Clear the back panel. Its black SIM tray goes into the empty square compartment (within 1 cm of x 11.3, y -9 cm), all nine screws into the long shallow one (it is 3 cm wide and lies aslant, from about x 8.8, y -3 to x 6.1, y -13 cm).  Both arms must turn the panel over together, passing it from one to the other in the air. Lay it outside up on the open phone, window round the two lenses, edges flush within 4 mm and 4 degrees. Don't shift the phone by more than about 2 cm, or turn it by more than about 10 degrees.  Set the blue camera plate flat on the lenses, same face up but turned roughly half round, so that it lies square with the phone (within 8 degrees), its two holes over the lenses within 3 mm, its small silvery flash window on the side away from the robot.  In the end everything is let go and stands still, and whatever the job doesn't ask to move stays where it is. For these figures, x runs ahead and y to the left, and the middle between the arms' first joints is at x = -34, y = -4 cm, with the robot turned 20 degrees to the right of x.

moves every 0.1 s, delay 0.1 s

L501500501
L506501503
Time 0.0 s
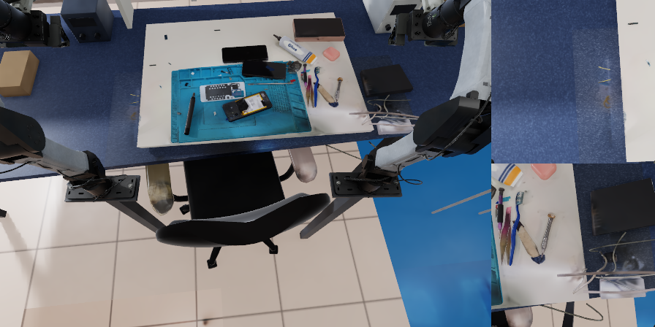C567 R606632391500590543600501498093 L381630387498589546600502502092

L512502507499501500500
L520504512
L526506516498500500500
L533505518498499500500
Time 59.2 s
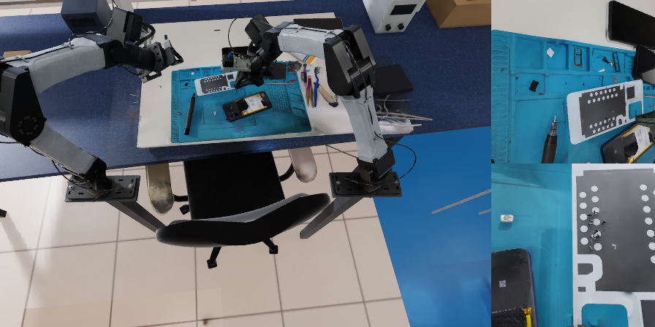C567 R493696407439578487478499598004 L444670407545576547583445508092

R499502499
R499502499
R500502499
R500502499
R500502499
hold
R500502499
R500502499
R501502499
R500502501
R499503502
R497503505499501500497
R494503510499502500497
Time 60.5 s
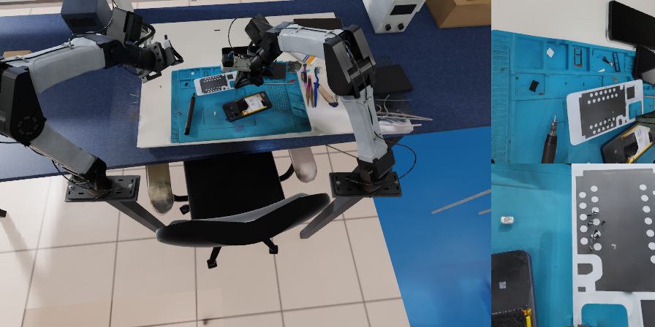C567 R493696408438577487478499598004 L444670407545576547583445508092

R491504515499504500497
R490511517497505498497
R490519519495507496497
R489522521494508496497
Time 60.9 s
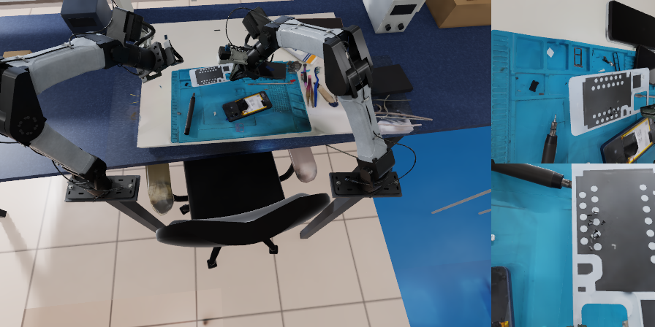C567 R489692413435576491480495598004 L444670407545576547583445508092

R490521522495509496497
R491520521496509496497
R494521518497508495497
R496524515499507495497
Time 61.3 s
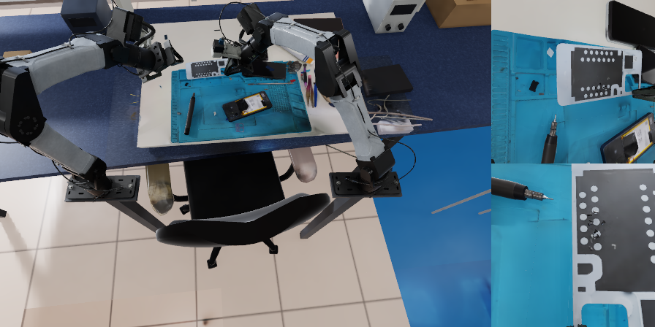C567 R483692420434575494487496599004 L444670407545576547583445508092

R498526511500506496497
R499526509502505496497
R502527505501504496497
R506533500499503494497
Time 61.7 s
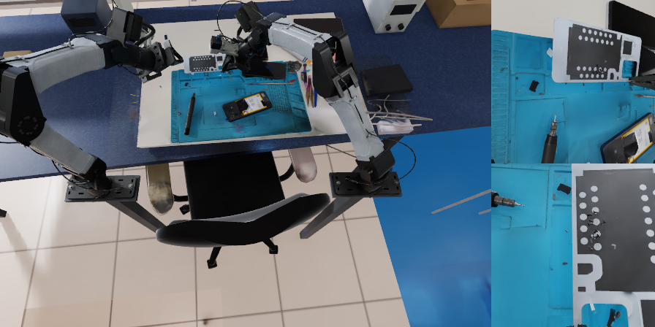C567 R482693424433574500491491599004 L444670407545576547583445508092

R507531497497502494497
R505524498497502495497
R504521498497502495497
R504521498498502495497
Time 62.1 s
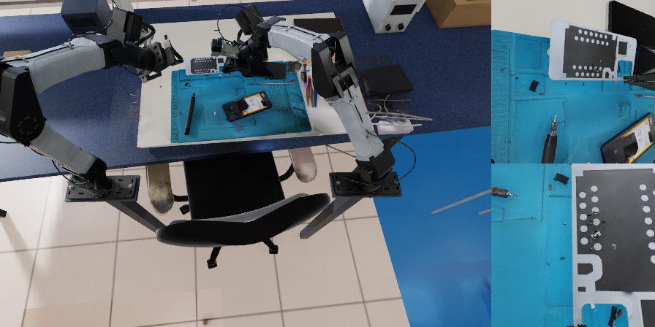C567 R483696425434575501491491599004 L444670407545576547583445508092

R504521498498502495497
R504521497497502496497
R502515498499501497497
R501507498501501498497
R500502499505500500497
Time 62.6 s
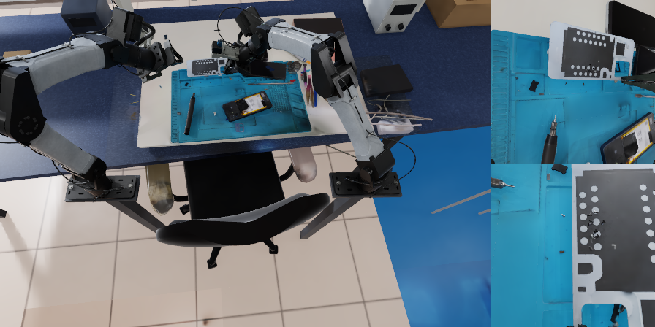C567 R483698425435576502492491599004 L444670407545576547583445508092

R499497499508500500497
R499491499510500500497
R498482500512500501497
R499482501513499501497
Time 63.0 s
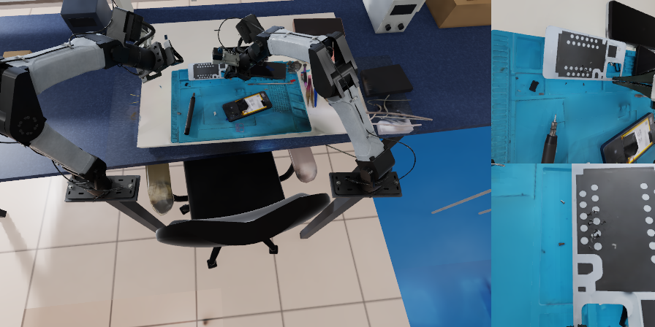C567 R484703425435576506493486599004 L444670407545576547583445508092

R500483501513499501497
R500483502514499501497
R500484502514499500497
R501484502514500500497
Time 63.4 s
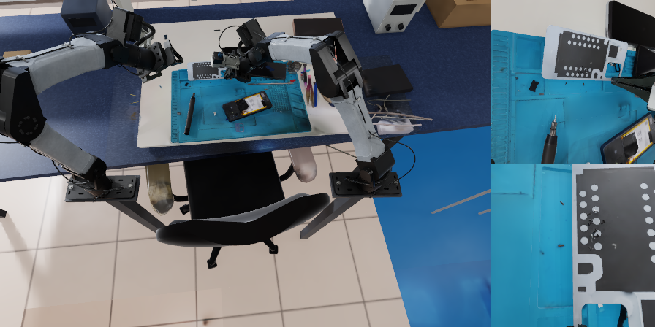C567 R483703424434574514493476597004 L444670407545576547583445508092

R501484503514500500497
R501485503514500500497
R501486503514500500497
R502487503513500499497
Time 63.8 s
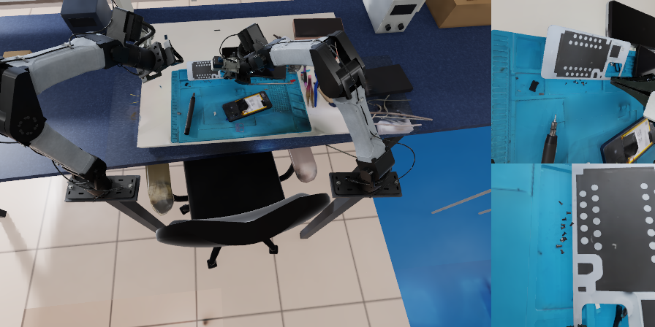C567 R483703425433571522493465593004 L444670407545576547583445508092

R502488503513500499497
R502489503511500499497
R503491503509500499497
R503491502506500499497
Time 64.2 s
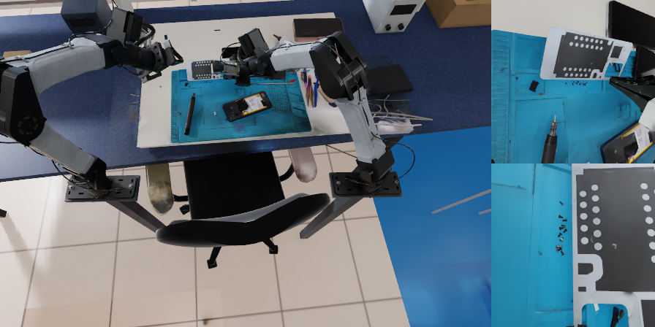C567 R483703425432568527492456590004 L444670407545576547583445508092

R503490502505501499497
R503490502504501498497
R502490502504501498497
R502484503504501500497
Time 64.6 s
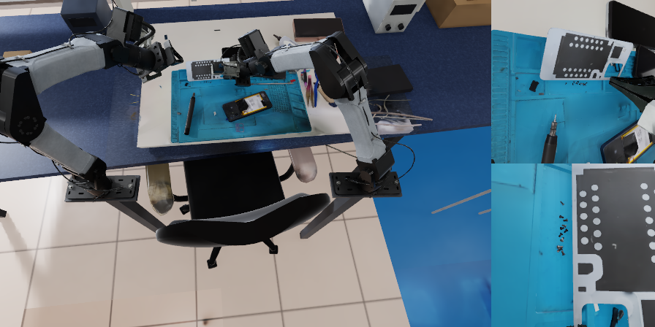C567 R483703425432568529492455589004 L444670407545576547583445508092

R502478504505501500497
R501469505506501502497
R500460506507501503497
R499458505506500504497
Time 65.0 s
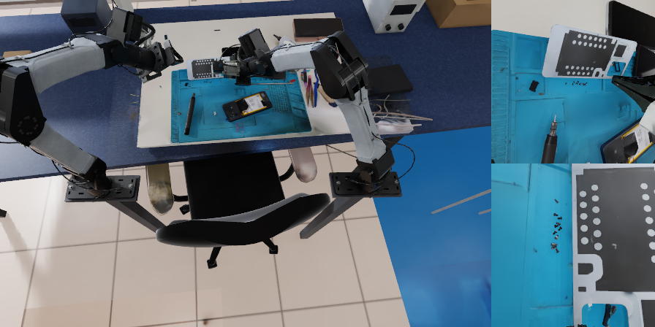C567 R483701425433567531493452588004 L444670407545576547583445508092

R499459504506500505497
R499469503504500503497
R500478502503500502497
R500483502503500502497
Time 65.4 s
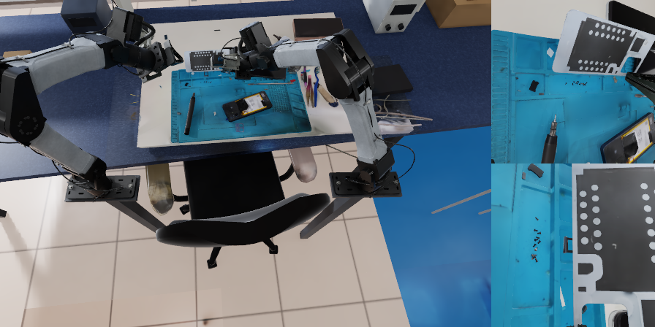C567 R483694426431564534494449586004 L444670407545576547583445508092

R500484502502500502497
R500484502
R500484502502500502497
R500485502
R500488502
R500494501
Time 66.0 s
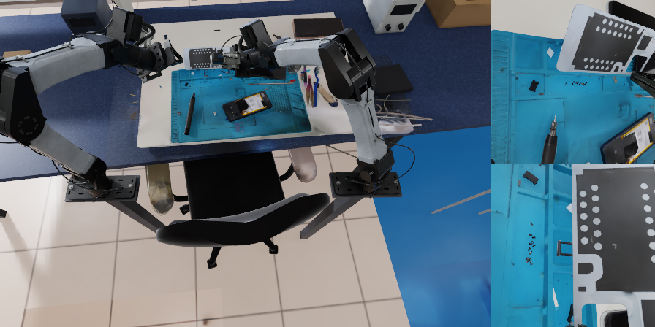C567 R482691426430563535495448585004 L444670407545576547583445508092

hold
hold
hold
hold
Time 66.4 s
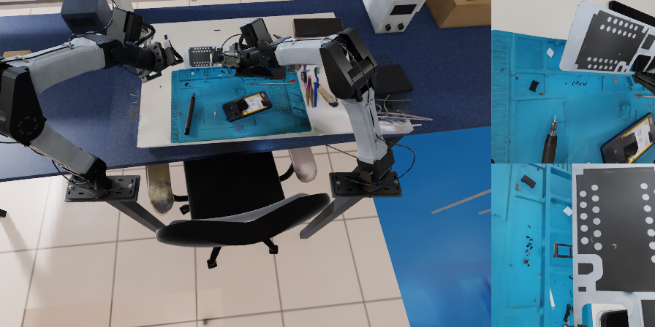C567 R482690426430563535495447585004 L444670407545576547583445508092

R499492500
R499485499501500501497
R498477499500500504497
R497469499499501507497
R497472497494502509497
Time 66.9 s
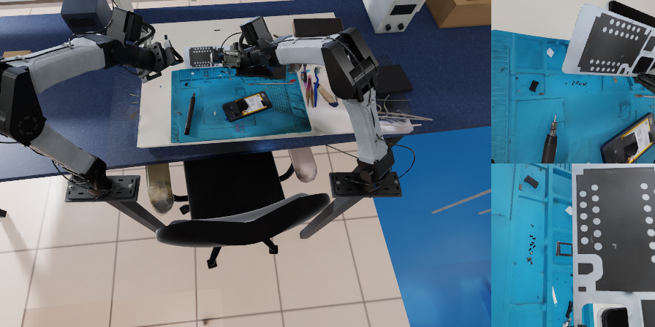C567 R483688426430563534495448585004 L444670407545576547583445508092

R497478494490502511497
R497480491486503514497
R498480490483504516497
R500479489481505518497
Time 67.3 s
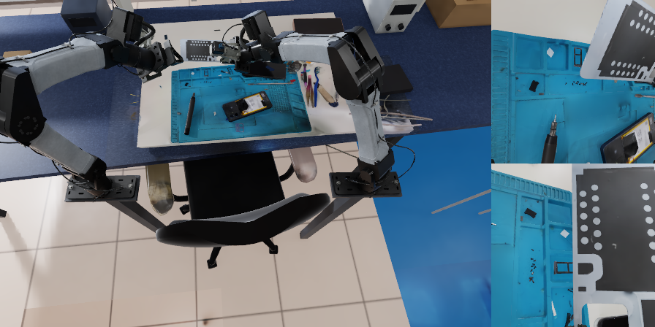C567 R481680423424558530502457590004 L444670407545576547583445508092

R502481489479505519497
R502483487477505519497 L501497500
R502485486476505519497 L501495500501500498500
R502485486476504518497 L503491501503500496500
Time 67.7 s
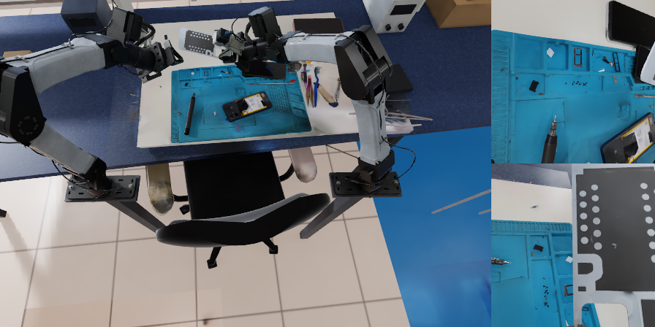C567 R481674420416548525513472595004 L444670407545576547583445508092

R502486486475504518497 L505488501504500493500
R503486487475504518497 L507487499505501490500
R503486487475504518497 L508489497504501489500
R503487487474504517497 L510490497504502486500
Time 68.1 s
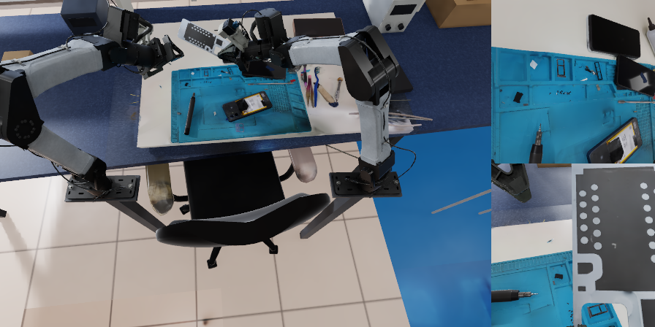C567 R480668416409536520519494598004 L446666408550568553580440502092

R503487487474504517497 L511488497505502484500
R504488487474505517497 L513489496505503482500
R504488488473505516497 L514489496504504481500
R503489487473504516497 L515489496504504480500
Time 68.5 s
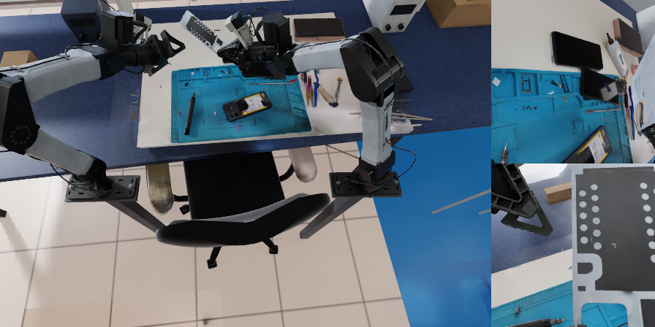C567 R481662413404522518523518596004 L450660410562552559568427492092

R501489487473504516497 L515488495504504479500
R501489487473504516497 L516488494504505479500
R500489487473503516497 L516488494503505479500
R499488486474503516497 L516491495502505480500
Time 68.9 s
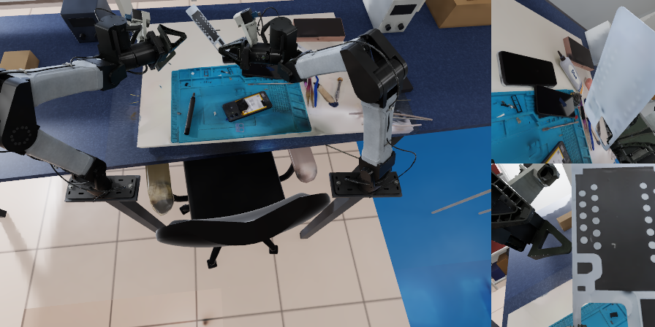C567 R482657410402508519521542588004 L454651411573525563549416477092

R499488487474504516497 L517497496500505481500
R499488489474505516497 L517502497499505482500
R499487490474506516497 L518502496499506483500
R500486491474506517497 L516504496498506486500
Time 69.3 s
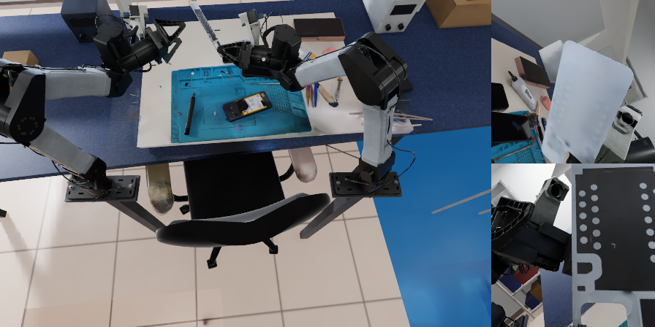C567 R481651405402495521513562577004 L458642413578499563528411464092

R501485492475506517497 L515506497497505488500
R502486494476506517497 L513507497497504491500
R502488495478506515497 L511509498496504494500
R502492497481506513497 L508510499496503496500
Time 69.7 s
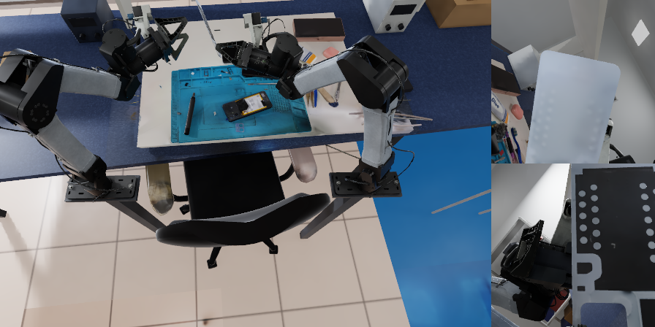C567 R481645401405484526504579561004 L461639412579485559514410458092

R502493498484505511497 L507509499497502497500
R503494498486505510497 L506509499497502498500
R503494498487505510497 L506509499497502499500
R502496498490504508497 L506509499497501499500
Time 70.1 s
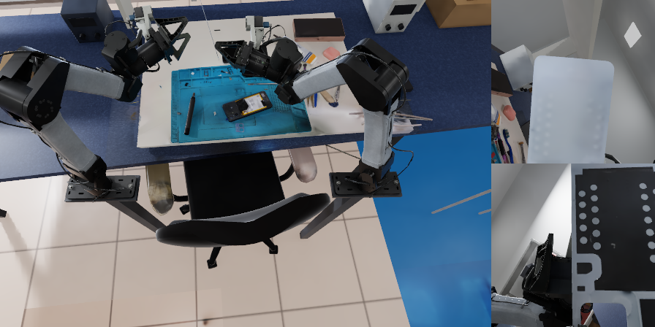C567 R481643400408479532497587549004 L462639412579482559511410458092

R502497498490504508497 L505509499497501499500
R502497498489504508497 L505509499497501500500
R502498497490504507497 L505510499496501500500
R502499498492503505497 L504508499497501500500
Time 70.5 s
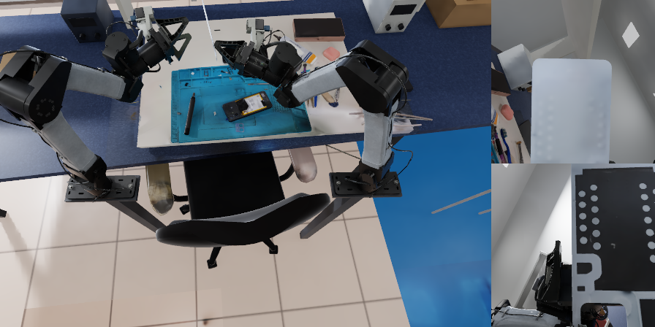C567 R481641399410476536492591541004 L463639412579481558509410458092

R502500500495503504497 L502506500
R502501500497503503497 L500505500
R502502499498502502497 L500502500
R501503499
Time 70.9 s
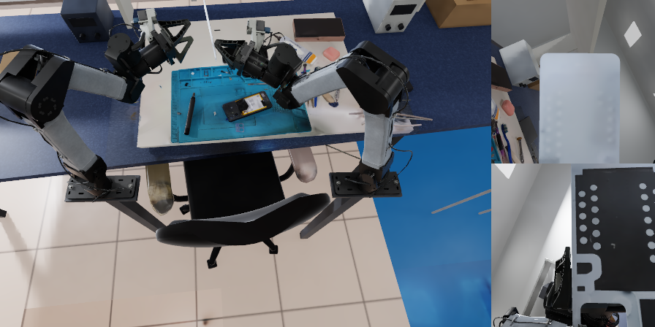C567 R481640399412475539490592537004 L464641412580483558509409460092

R501503500
R500502500
R500503499
R500503499
